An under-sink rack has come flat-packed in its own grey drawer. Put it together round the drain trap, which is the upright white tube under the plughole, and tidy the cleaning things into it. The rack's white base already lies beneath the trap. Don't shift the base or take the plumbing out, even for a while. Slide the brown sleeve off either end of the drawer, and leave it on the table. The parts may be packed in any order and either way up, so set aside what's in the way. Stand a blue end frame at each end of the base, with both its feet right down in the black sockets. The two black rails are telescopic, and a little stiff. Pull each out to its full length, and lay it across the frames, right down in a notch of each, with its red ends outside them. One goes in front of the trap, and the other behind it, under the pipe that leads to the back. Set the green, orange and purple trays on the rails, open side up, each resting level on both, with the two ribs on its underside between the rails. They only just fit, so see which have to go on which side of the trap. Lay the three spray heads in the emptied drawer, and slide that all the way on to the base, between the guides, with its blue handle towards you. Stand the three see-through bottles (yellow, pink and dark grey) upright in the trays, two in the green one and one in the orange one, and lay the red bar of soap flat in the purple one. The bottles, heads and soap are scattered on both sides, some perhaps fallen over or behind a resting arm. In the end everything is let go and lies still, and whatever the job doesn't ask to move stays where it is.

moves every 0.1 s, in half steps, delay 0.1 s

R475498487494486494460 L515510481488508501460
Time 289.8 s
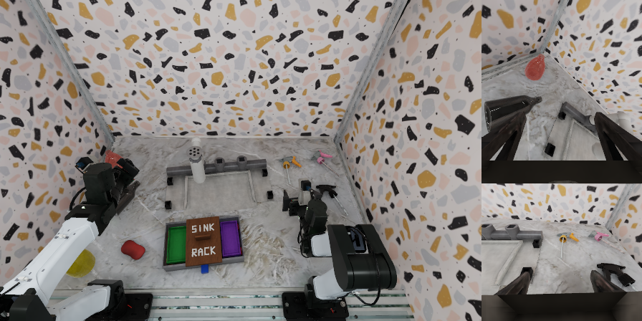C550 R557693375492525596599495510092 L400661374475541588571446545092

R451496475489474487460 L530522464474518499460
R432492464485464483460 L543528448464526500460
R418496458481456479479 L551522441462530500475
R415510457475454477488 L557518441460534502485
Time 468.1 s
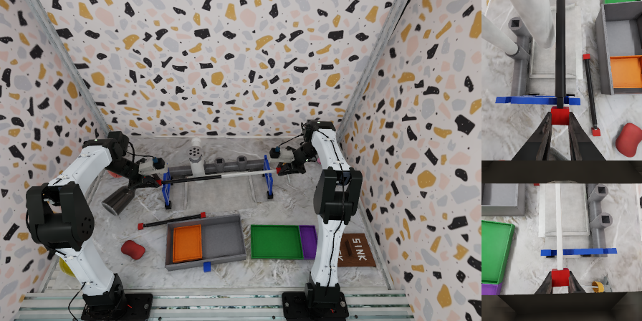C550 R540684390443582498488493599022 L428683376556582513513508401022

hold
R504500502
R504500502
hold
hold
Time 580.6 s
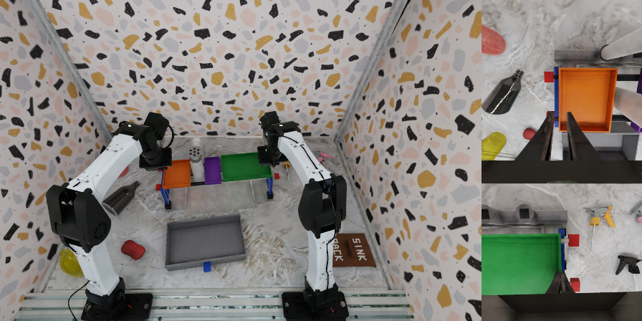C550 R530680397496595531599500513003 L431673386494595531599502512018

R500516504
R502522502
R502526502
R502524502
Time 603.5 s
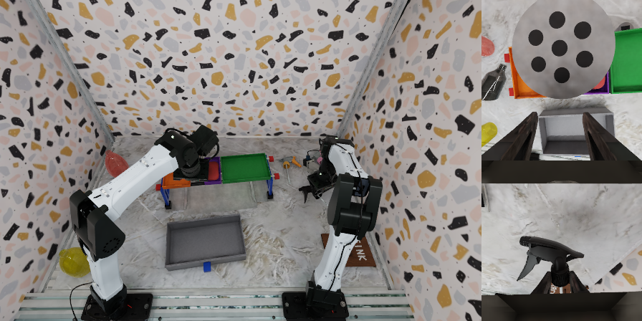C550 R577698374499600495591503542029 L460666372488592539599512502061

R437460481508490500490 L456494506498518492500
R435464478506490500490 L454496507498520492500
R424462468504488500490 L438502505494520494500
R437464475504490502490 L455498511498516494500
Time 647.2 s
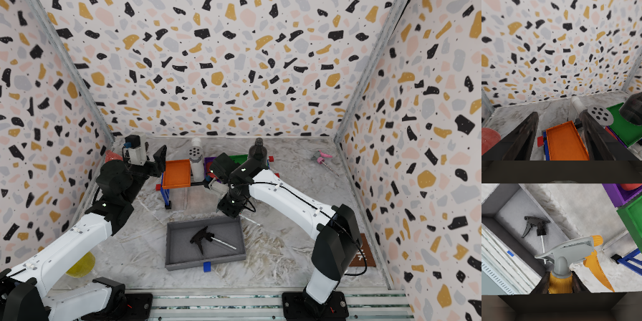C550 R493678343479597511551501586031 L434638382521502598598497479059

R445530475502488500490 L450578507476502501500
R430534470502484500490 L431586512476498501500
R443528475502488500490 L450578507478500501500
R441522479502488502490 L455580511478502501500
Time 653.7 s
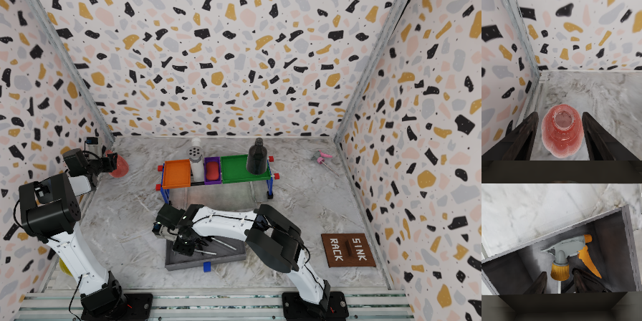C550 R455711327475597505520500598042 L365690417499538593600500501059

R502532500498500494500 L504496508
R502520498 L502498506
R502508500 L498498502
R504508502
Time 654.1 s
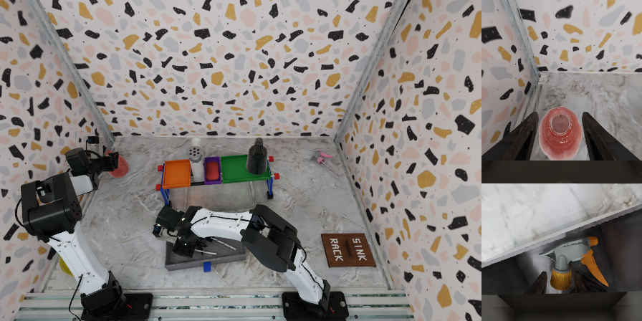C550 R455714327476597504519500598042 L366689418498537593600499502059

R504506502
R504506502
R504504502
R502496502
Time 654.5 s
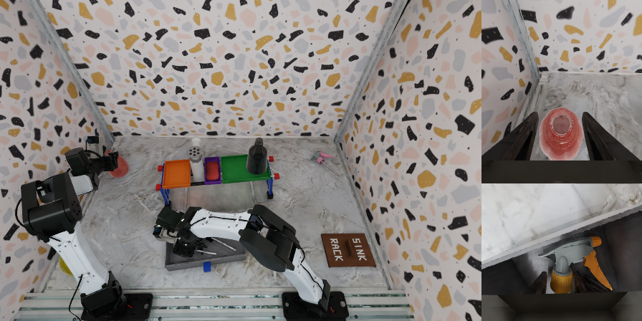C550 R455716326477597504519501598042 L365689418498536593600499503059

R502492502
R502492502
R502492502
R502492502
R500492502
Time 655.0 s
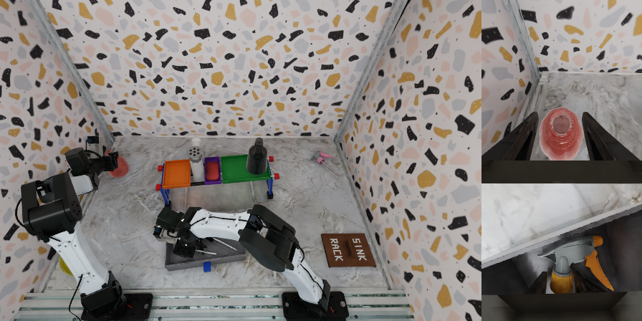C550 R455716326477597504519501598042 L365689418498536593600499503059

R500492500
R498492500
R498492500
R498492502
R498492502
R498492500
R498494500
R498494500
R498494502
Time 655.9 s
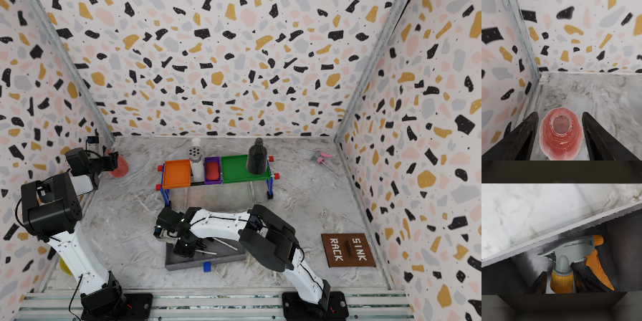C550 R455716326478597503519501598042 L365689418498536593600499503059

R498494500
R498496500
hold
hold
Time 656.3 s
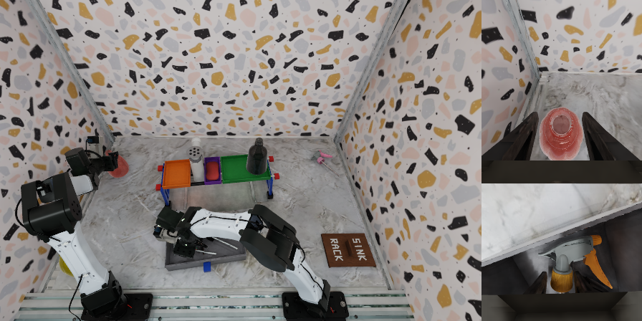C550 R455715326477597504519501598042 L365689418498536593600499503059

hold
hold
R500470500 L500500500500502500460
R500440500 L500500500500502500460
R498412502 L502500500500502500474
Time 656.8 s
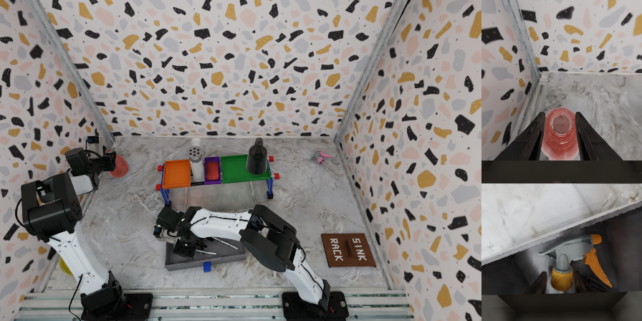C550 R456714326478597503519501598042 L365689418498536593600499503037

R492418502 L502502500500502500482
R506420500 L502502500498500500482
R524428497 L502502500498500500482
R534422494498502494500
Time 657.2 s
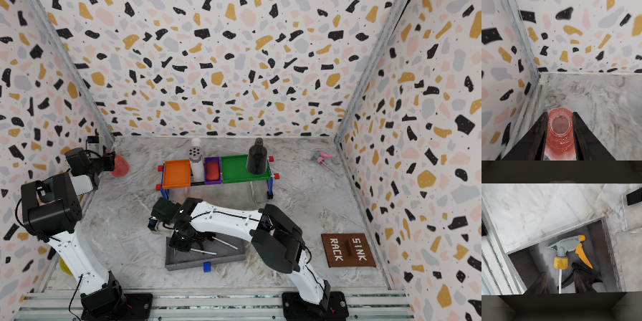C550 R455701327475597505519500598042 L366689418498536593600499502033

R524436497
R544454500502504498500
R568476502504508498500
R592490503504512496500
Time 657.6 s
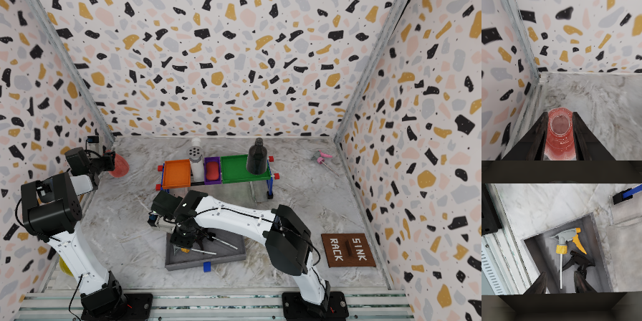C550 R459691325475597505520500598042 L366689418498536593600499502033

R566494506504510498500
R555496523506510502500 L498488498
R556504533506512504500 L498474498
R576512538506514502500 L498460498
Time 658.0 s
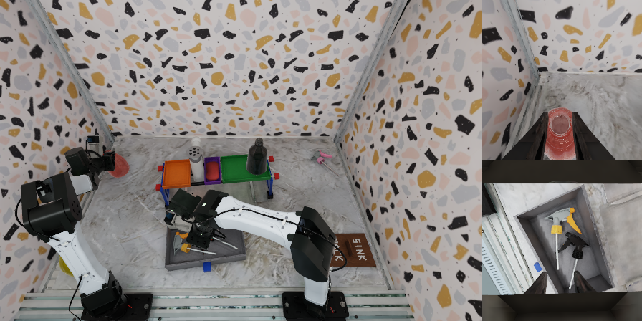C550 R472689325477597508525498597042 L366689418498537593600499502033

R558506533506510502500 L500458498
R548500539508508504500 L502446496
R549502545508506504500 L502432496
R565508551508508502500 L500418496506500502490
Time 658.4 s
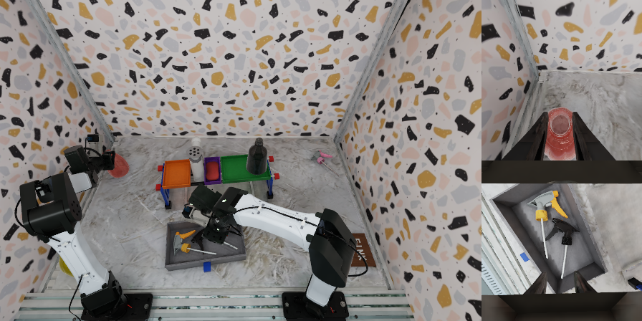C550 R483689330477597511532496595042 L366689418499540592600498502033

R552506543506506500500 L498418500510500503490
R550504541508506502500 L498428500510500503490
R552504543508504502500 L502444498510500503490
R567510548506506500500 L502454498508500504490
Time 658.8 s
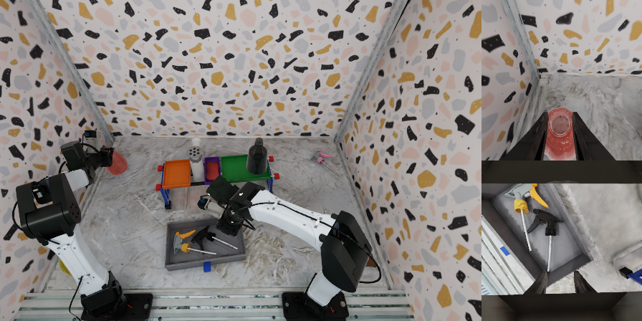C550 R493689337477596516537494593042 L365684419499540591600498502033

R552506543506506500500 L502454498510500503490
R548506541506504502500 L502452498510500503490
R552506541506504502500 L500456498510500503490
R565508547506504502500 L500468500508500504490
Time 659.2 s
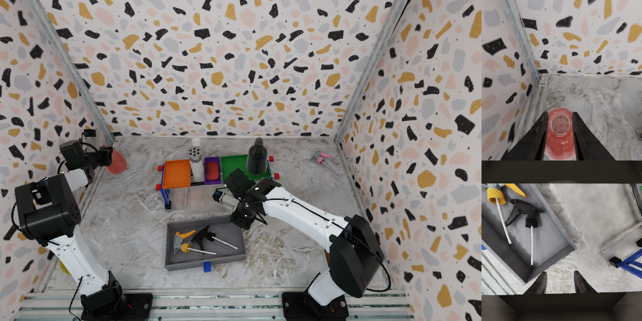C550 R504689344478595520543491590042 L365681418499539592600498502033

R550506539 L500486500
R546506538504502502508
R548506539502502504508 L500504500
R559506545502504504505 L500504500
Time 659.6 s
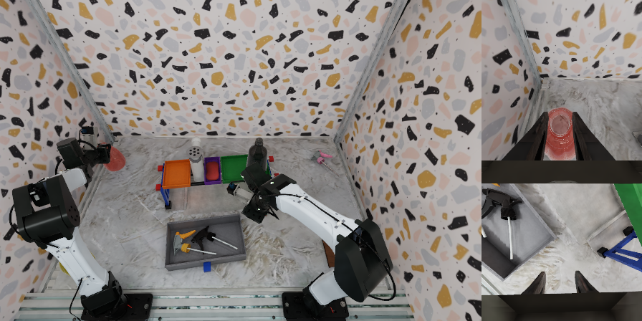C550 R514689350480595524548488587047 L365678418498537593600499502033

R548506537 L500506500
R544506534504500504500 L500506500
R548508537504500504500 L502510500
R558508543504502506500 L502510498
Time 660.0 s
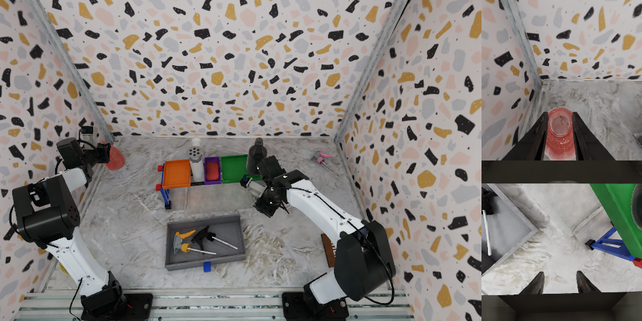C550 R525689357481594527552486584049 L365677419498536593600500502032

R548506539504502504500 L502510498
R544508538504500504500 L500510498
R546508540504500504500 L500506500
R557510547504502506500 L500506500
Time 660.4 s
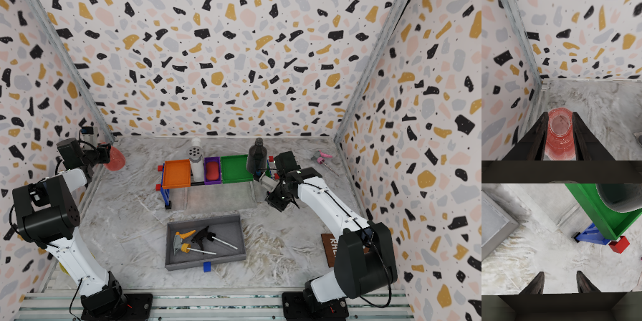C550 R535688362482593531557484581049 L365677418498536593600500502032

R546512544 L500506500
R543512546502500504500 L500506500
R545510552502500506500 L500506500
R555504561504502506500 L500506500
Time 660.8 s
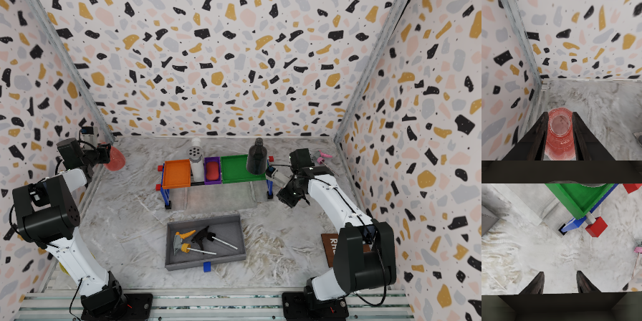C550 R545689367483593533561483578049 L365677418498536593600500502032

R547502555506502506500 L500506500
R545504554506502506500 L500504500
R547506553506502506500 L500506500
R558506563506504506500 L500506500
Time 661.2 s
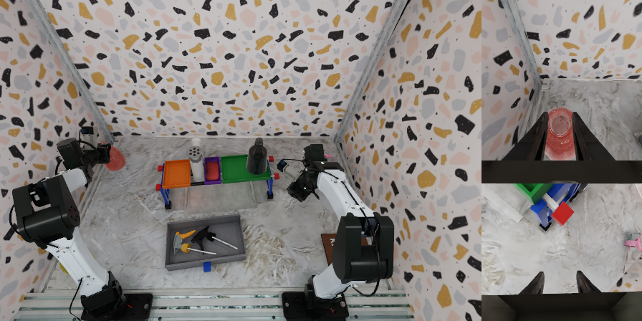C550 R555689373485592536564482574049 L365677418498536593600500502032

R547506553506502506500 L500504500
R547506555506502506500 L500504500
R549506555506502506500 L500504500
R560506565506504506500 L500504500
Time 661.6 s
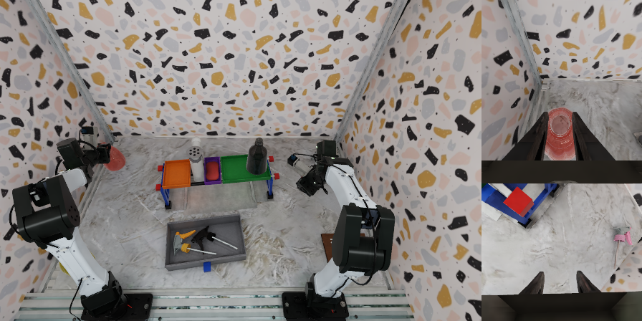C550 R565689380486591539568480570049 L365678418498536593600500502032

R551508553504504506500 L500504500
R549512555504502506500 L500504500
R549514557504502508500 L500504500
R558516567506504508500 L500504500
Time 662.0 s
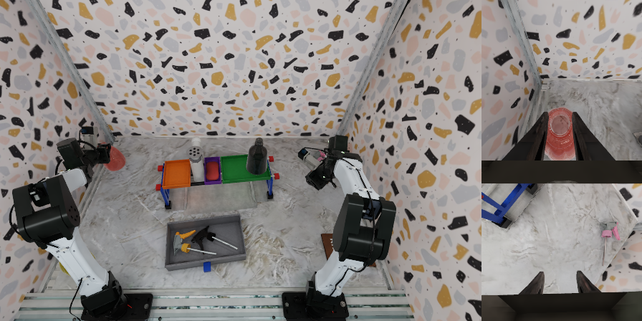C550 R575688387488590542571478567049 L365678418498536593600500502032

R547516555504504506500 L502504500
R543518560504504506500 L502504500
R544520566506504506500 L500504500
R552524577506506508500
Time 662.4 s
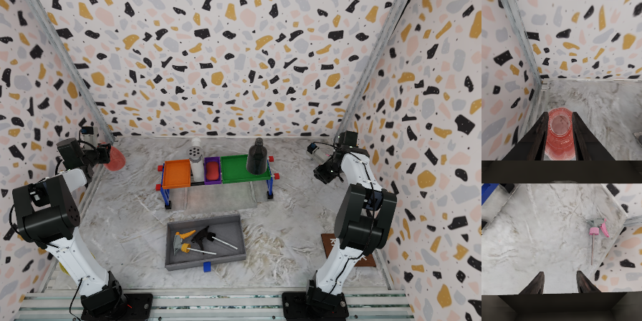C550 R584689395490589545575477562049 L365678418498536593600500502032

R543528560504506508500
R542530564504506508500
R540530568506506508500
R542530580506508508500
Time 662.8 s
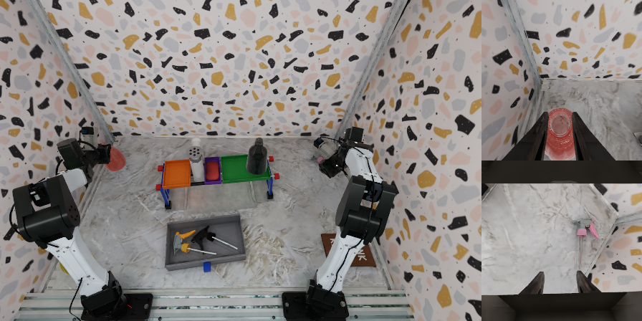C550 R591690403491587548577475559049 L365678418498536593600500502032

R538534566504508508500
R527540555502506508500
R517544547500504508500
R513544545500504508500
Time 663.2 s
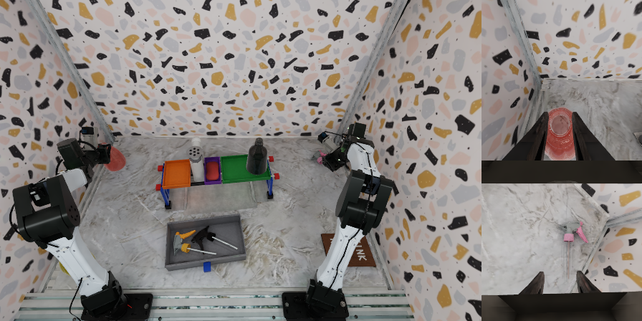C550 R597692412493586551579474555049 L365678418498536593600500502032

R512546541500504508500
R510544534500504508500
R508538532500502506500
R508534530502502506500
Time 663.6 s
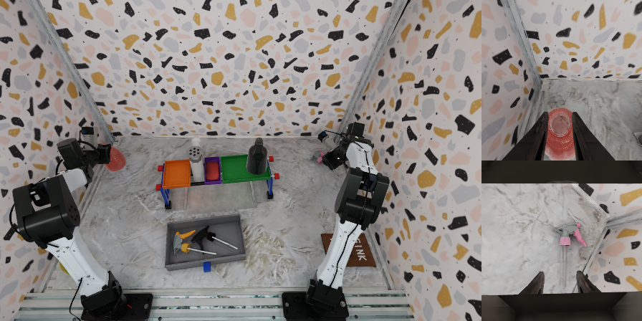C550 R599696416493586551580475554049 L365678418498536593600500502032

R510534530502502506500
R508536528500502506500
R510538530500502506500
R507536524500502506500
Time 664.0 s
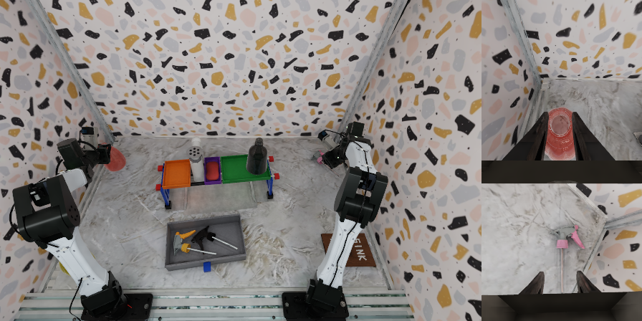C550 R600697419493585552580474554049 L365678418498536593600500502032

R505534516498502506500
R503532514498502506500
R503530514498502506500
R503532512498502506500
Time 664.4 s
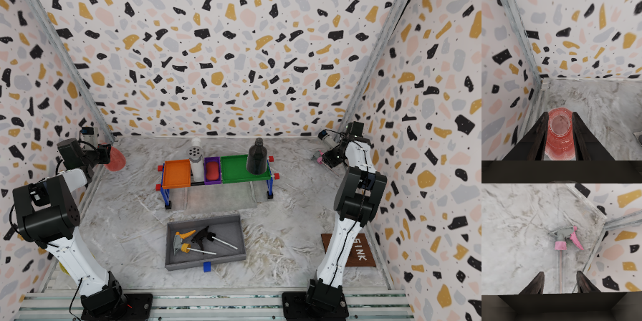C550 R600697420493585552581474553049 L365678418498536593600500502032

R503534510498500506500
R500530508
R500516506
R500500506
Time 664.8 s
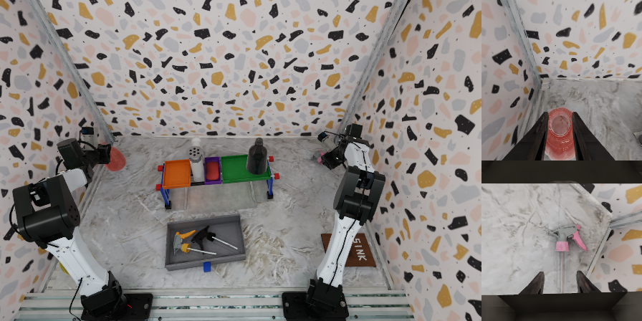C550 R600702421492586550581477553050 L365678418498536593600500502032

R500490506
R500490506
R500494502
hold
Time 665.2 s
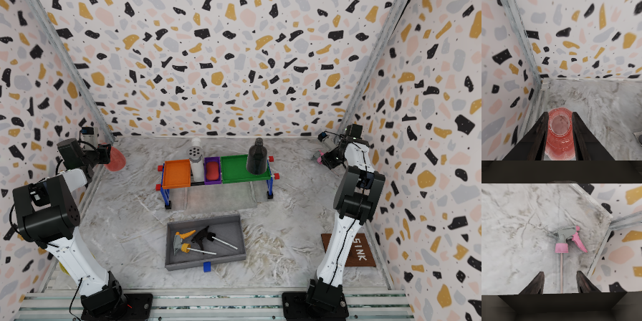C550 R600702422491585552581476553050 L365678418498536593600500502032

hold
hold
R499516510 L521488481
R495534522 L540476462
R492550534 L555462445
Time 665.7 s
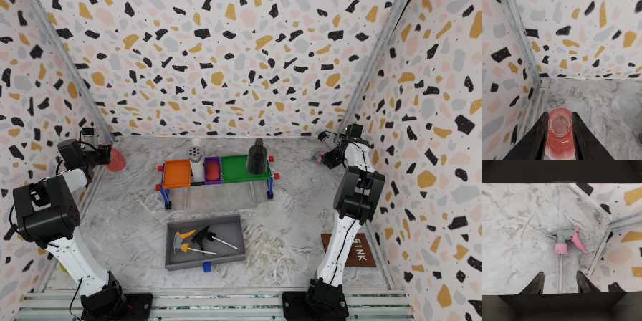C550 R601701422491585552581476553050 L366680417499538592600499502032

R492550529 L546436459508498504490
R491550523 L544416462512496505490
R487542525 L542422456510494503490
R488538533 L549436443506494502490
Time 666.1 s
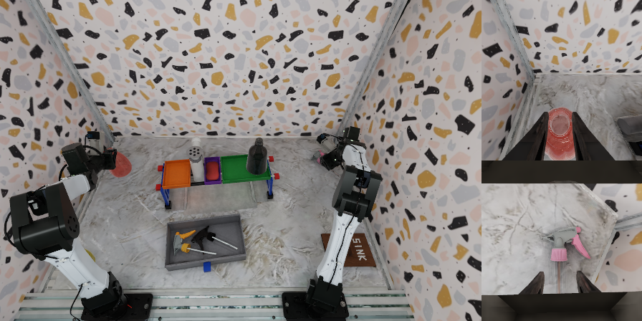C550 R601709426491585552582477552050 L375677410501539592600499500032

R487532527 L538446456506494502490
R487536519 L538446456506494502490
R489534515 L539450452504492502490
R489532519 L551452439502492500490
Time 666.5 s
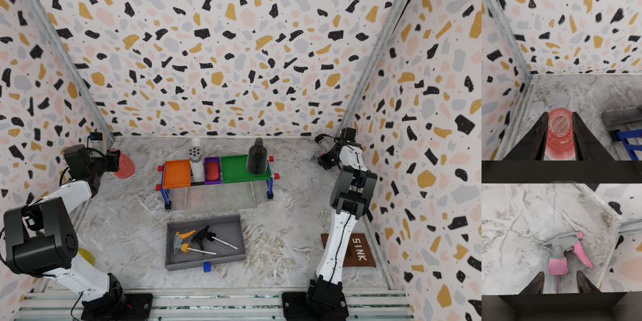C550 R601713429490585552582477552050 L383671403501538593600499499032

R489528517 L538452454504494500490
R489522511 L535450452504492502490
R490516505 L537458450502492500490
R492512504 L549460437500492500490
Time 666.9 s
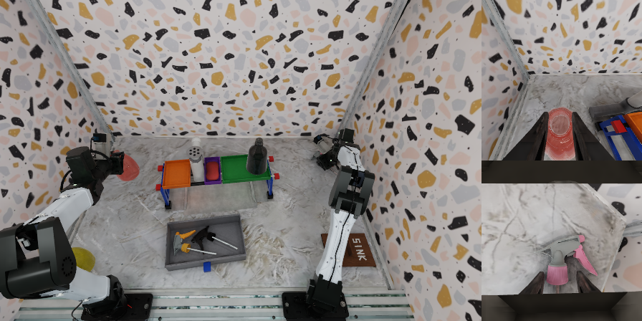C550 R600715431490584553582477552050 L391665396501537593600500499032

R494512504 L537462450502492500490
R492512504 L533460450502492500490
R494512502 L533466446500490500490
R496512498 L547466435500490500490
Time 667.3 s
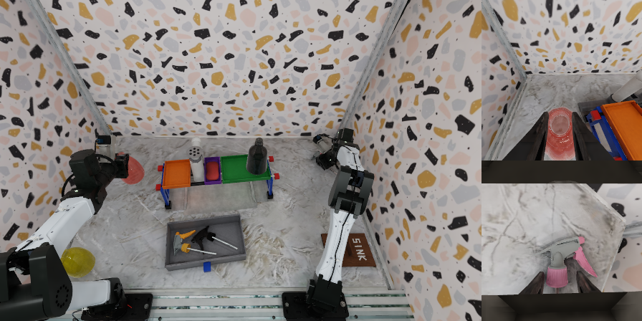C550 R600715432491584553582476553050 L400660388502536593600500498032

R500506498 L533468448500492500490
R502504498 L529466448502490500490
R502504498 L529472446500488500490
R502504498 L539468438498488500490
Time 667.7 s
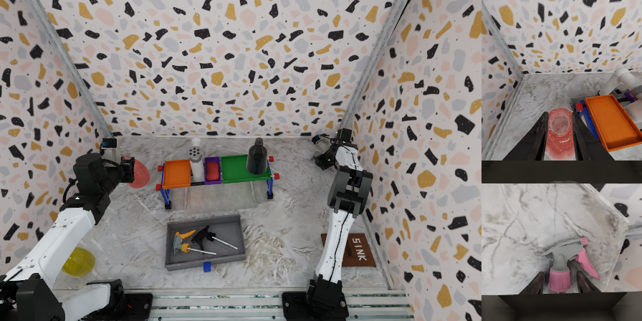C550 R599716432491585552582476553050 L408655381502536593600500497032

R502504498 L529470448500490500490
R502504498 L521470449500486500490
R502504498 L523468447500486500490
R502504498 L535458438502486500490
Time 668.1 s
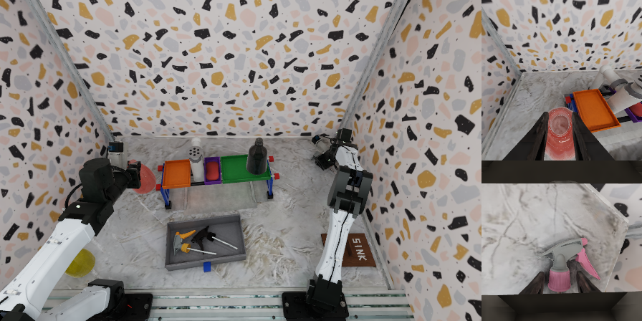C550 R599716432491585552582476553050 L417652373503538593600501496032

R502504498 L523456451504488498490
R502504498 L520448455506484498490
R502504498 L526448459506484498490
R500504498 L541446452506484500490
